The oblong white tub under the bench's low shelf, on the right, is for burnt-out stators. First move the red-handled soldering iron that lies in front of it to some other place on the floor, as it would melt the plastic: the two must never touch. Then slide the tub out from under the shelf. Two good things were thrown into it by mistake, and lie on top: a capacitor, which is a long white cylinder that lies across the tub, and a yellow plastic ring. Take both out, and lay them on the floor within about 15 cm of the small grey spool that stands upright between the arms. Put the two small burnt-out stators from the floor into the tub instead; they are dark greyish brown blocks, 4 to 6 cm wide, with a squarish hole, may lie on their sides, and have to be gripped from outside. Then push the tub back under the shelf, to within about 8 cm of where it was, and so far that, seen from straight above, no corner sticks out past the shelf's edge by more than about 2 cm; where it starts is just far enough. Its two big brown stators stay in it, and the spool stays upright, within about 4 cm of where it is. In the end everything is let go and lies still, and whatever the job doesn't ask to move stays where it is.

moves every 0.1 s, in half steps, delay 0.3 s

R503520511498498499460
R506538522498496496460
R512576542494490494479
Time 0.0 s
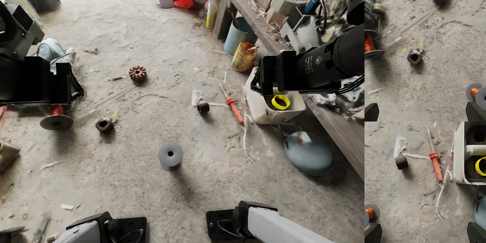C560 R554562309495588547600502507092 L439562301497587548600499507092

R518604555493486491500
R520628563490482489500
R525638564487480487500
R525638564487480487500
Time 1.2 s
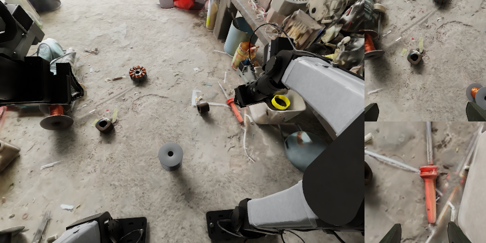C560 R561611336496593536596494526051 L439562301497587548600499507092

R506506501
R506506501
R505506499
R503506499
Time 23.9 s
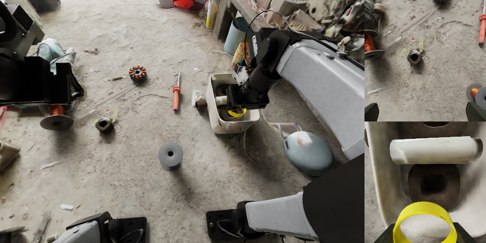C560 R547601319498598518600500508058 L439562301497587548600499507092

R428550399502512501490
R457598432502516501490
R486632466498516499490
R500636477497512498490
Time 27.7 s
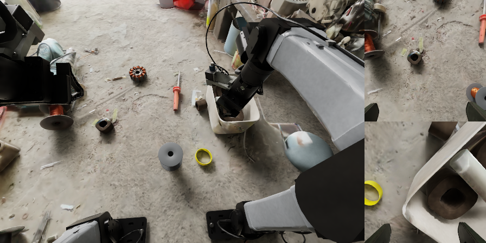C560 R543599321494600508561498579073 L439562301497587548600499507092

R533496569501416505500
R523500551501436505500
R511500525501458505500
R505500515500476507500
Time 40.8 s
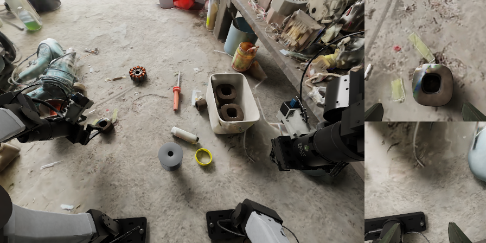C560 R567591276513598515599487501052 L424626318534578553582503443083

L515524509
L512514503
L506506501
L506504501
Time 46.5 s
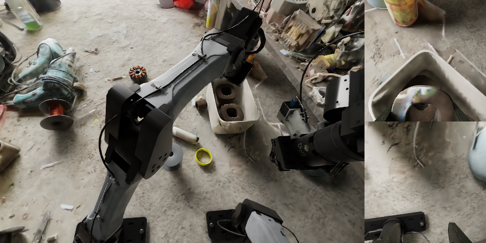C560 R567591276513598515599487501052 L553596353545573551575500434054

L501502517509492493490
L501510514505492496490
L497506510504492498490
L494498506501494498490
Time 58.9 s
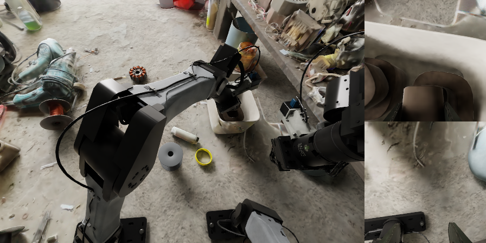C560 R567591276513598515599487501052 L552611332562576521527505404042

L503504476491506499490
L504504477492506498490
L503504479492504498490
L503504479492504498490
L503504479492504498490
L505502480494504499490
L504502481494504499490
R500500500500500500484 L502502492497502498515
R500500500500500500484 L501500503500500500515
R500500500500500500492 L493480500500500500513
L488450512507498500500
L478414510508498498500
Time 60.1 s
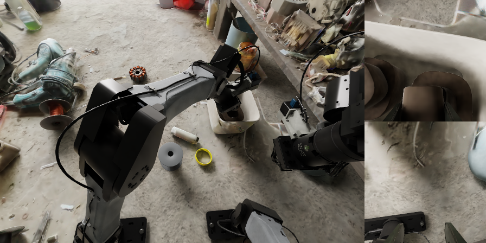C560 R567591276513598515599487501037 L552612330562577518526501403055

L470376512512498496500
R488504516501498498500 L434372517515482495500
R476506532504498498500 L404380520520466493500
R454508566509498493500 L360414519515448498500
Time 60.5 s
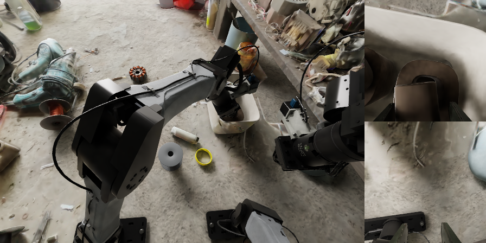C560 R567591276513598515599487501037 L548610325558581511526495404056

R440514590511502490500 L334452520509438505500
R429516604512508488500 L325474519506432510500
R427514610513514487500 L324476521504430512500
R428508617515514486500 L323470520506430513500
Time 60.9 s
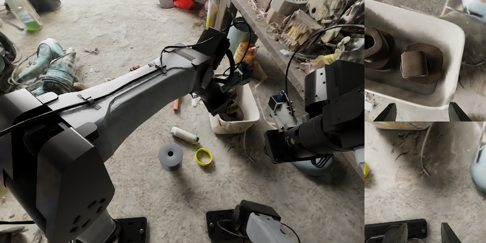C560 R561591283514597519598485508037 L535597322558579519537495407056

R427504622520514486500 L318466520506430513500
R427506622521512485500 L318466517505430515500
R426506624521508485500 L316468516505432515500
R431504615518508485500 L317468514505432515500
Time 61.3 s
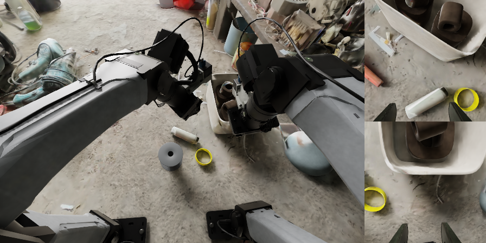C560 R547596302518596521597479512037 L509596319547583531564493424056

R439502606518506485500 L314470510504432516500
R455498580516506489500 L324470507503438518500
R471496557515506490500 L334472506503442518500
R487492534512506496500 L369476508506456517500
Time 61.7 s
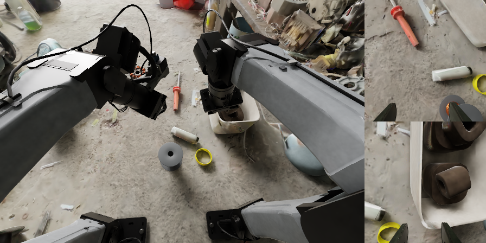C560 R533599322525593527595471510037 L482593317532586540586492449056

R494490522511504497500 L400472512509466517500
R496492514508504498500 L433472514511478516500
R497492512508502498500 L450472517511484516500
R497492512507502497500 L459472518512488514500
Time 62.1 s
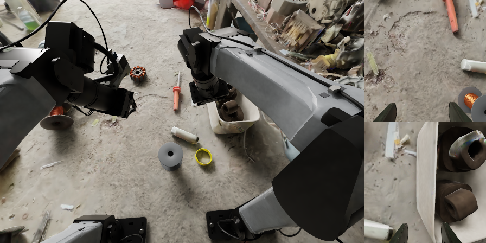C560 R529600329528591531594468509037 L461592314518589542596493473056

R496494511507502497500 L461472519512488514500
R497496510 L461472519512490514500
R497498505 L461472519512490514500
R501498503 L468472518512492512500
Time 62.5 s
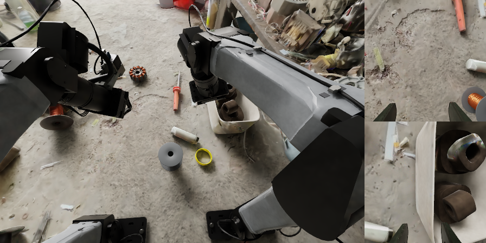C560 R529599330529590532594467508037 L459592314516589542597494477056

L478474517511494509500
L488482512509498505500
L494492506
L498498503
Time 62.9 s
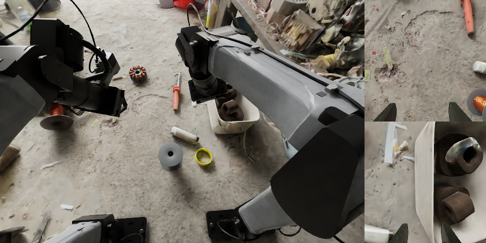C560 R528599331530589533594466506037 L455590315511589545598498480056

hold
hold
hold
hold
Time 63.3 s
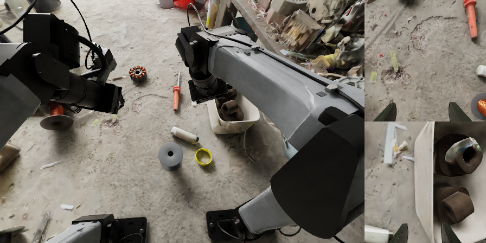C560 R528599331530589533594466506037 L454588316508588547598500482056

R506518513
R514536527499502502500
R524556526
R533568519492502498500
R535574507489500496500
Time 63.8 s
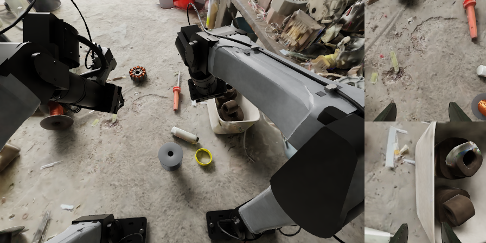C560 R528599333529589536594467505037 L454588316508588547598501481056

R534578502486498496500
R533574496486496496500
R529568494486496496500
R523550486487496499500
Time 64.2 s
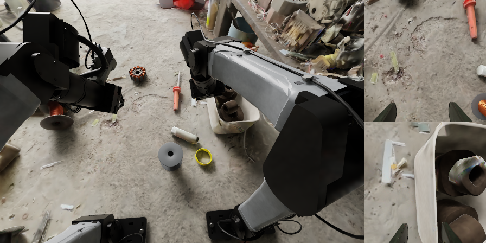C560 R530607340530588538594467502037 L454588316508588547598501481056

R516536481487496499500
R514528480488498500500
R513526482489498498500
R513526482489498498500
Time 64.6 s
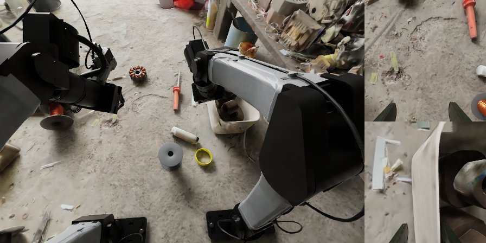C560 R532612342530588537594466503037 L454588316509588547598501481056

R513526482489498498500
R511520486491498499500
R505512491
R500506496
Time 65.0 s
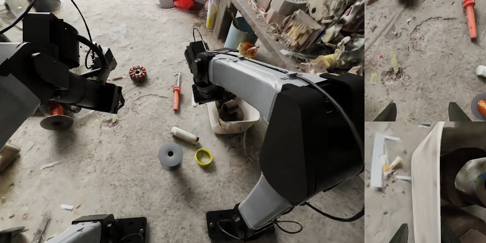C560 R533614340531588535594466504037 L454588316509588547598500481056

R499504497
hold
hold
hold
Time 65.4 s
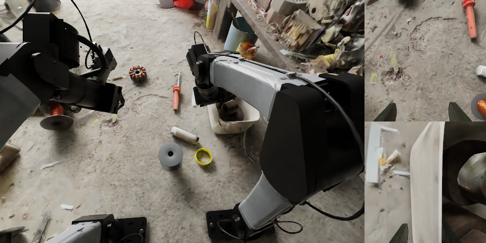C560 R534615340530589534594466505037 L454588316509588547598500481056

R501500498500500500464
R501500498500500500464
R496500500499500502487
R497502498501500498488
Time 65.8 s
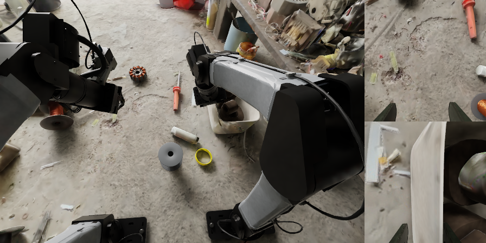C560 R535615339531589534594465505025 L454588316509588547598500481056

R497502498501500498488
R497502498499500497488
R497502498
R497502498
R497502498
R497502498
R497502498
R496502500
R497502498
R497502498
R507480504505500491490
R515458509512500484490
R534422520523500474490
R553386529532500461490
R582378535535500458490
R609368540536502452490
R635362543536502447490
R664354549539504439490
R687348553542510434490
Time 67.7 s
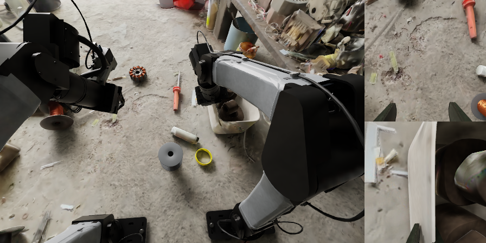C560 R535615339528590533595468506013 L454588316509588547598500481056

R703340551544516426490
R716334547543522421490
R723326540543526416490
R726320535541528415490
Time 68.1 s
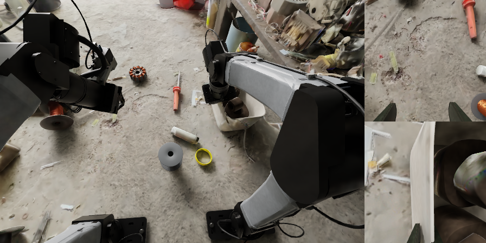C560 R542615343523590537595471512011 L454588316509588547598500481056

R727314529541532412490
R729306527539534411490
R725300525540534410490
R720294526540534410490
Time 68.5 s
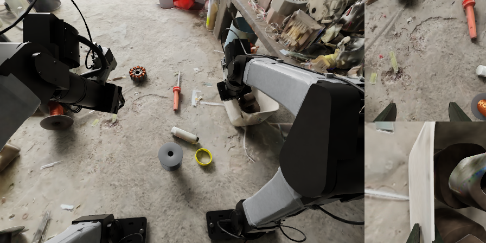C560 R556615348525587543593467513013 L454588316509588547598500481056

R713288525539534411490
R692284521537534415490
R676282517536536419490
R651284513536536424490
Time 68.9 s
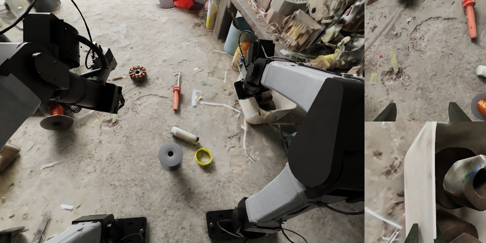C560 R576614352534582547589457510016 L454588316509588547598500481056

R636284511537536427490
R609322505527532439490
R587358498518526450490
R563406491506520462490
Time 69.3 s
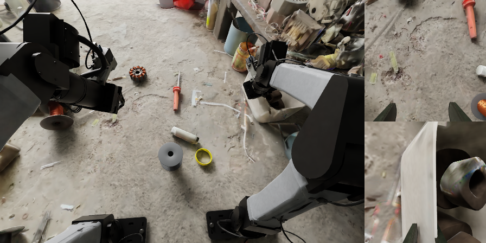C560 R582614353537580548587452511017 L454588316509588547598500481056

R539454486494512475490
R526482483487508483490
R513508482483502490490
R515506483485502486490
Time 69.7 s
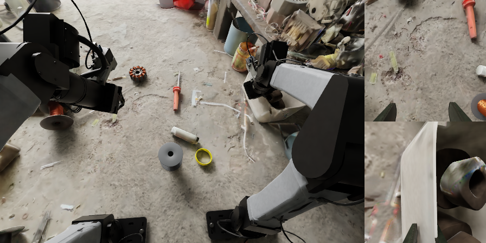C560 R583614353537580548587452512017 L454588316509588547598500481056

R515504483486502485490
R515504483486502485490
R517504482486502485490
R517504482486502485490
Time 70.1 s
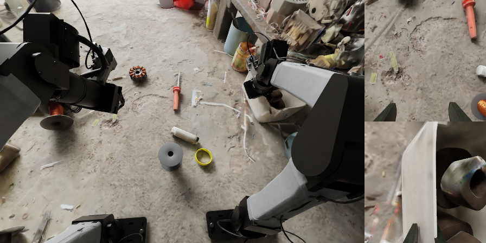C560 R582614353536581547588453512017 L454588316509588547598500481056

R517504482486502485490
R517504482488502486490
R519504483489502484490
R519504483490502485490
R519504483490502485490
R510502492495502492531
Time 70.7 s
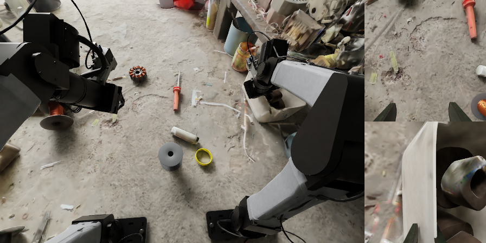C560 R582614353536581546588454513016 L454588316509588547598500481056

R500500500500500500531
R489482498502502501522
R477458503510504503500
R473430495513508501500
R465400500520508498500
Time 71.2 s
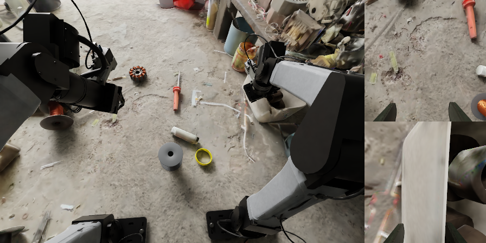C560 R583616350539583540586452517045 L454588316509588547598500481056

R444376504528508500500
R426366507533508503500
R407370507535508507500
R399382505535508512500
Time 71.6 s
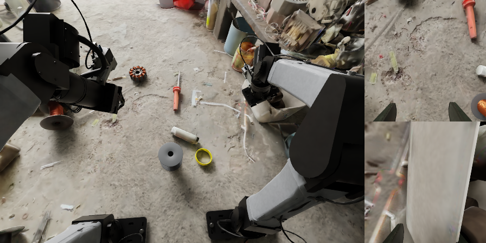C560 R580613342544585529583449522046 L454588316509588547598500481056

R420398508537510513500
R442412515536512514500
R465430519533512515500
R475442522531512514500
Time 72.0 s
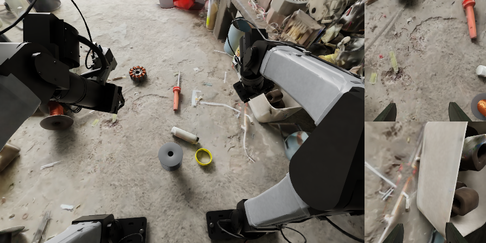C560 R568603339546583531581447524046 L454588316509588547598500481056

R478446522530510516500
R478448522529508515500
R479448523529506515500
R479450523529506515500
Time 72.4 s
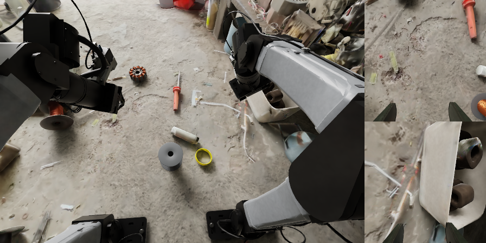C560 R565599338547582532581445521046 L454588316509588547598500481056

R482456519524504514500
R484470516519502511500
R488490509509500508500
R493502503
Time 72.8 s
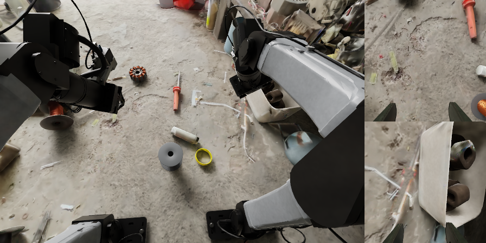C560 R564595339546581536583446516046 L454588316509588547598500481056

R497506501
R500504500
hold
R503504499
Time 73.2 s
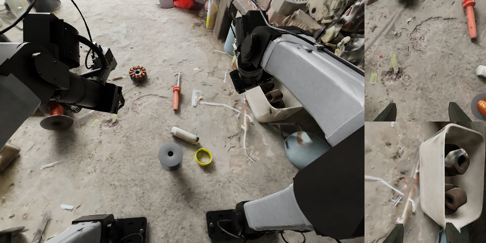C560 R562592341543581541585449511046 L454588316509588547598500481056

R503504499
R503504499
R501504498
R501504498
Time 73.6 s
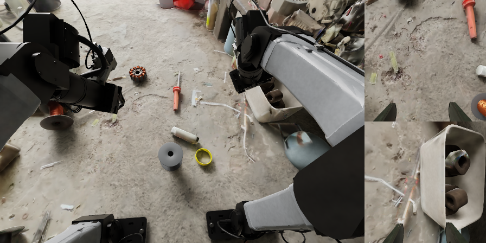C560 R562592341543580541585449511046 L454588316509588547598500481056

R501504498
R501504498
R501504498
R501504498
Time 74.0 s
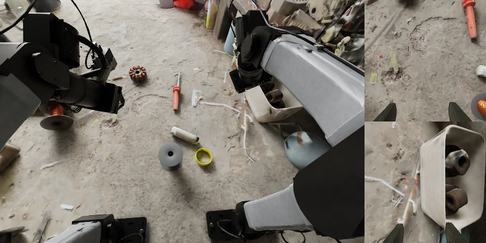C560 R562592341543580541585449511046 L454588316509588547598500481056

R501504498
R501504498
hold
hold
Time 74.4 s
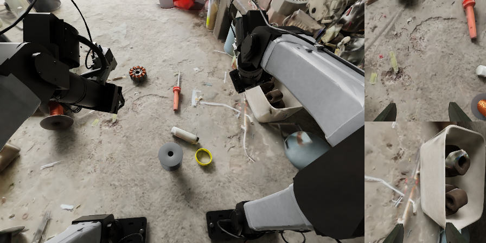C560 R562592341543580541585449511046 L454588316509588547598500481056

done
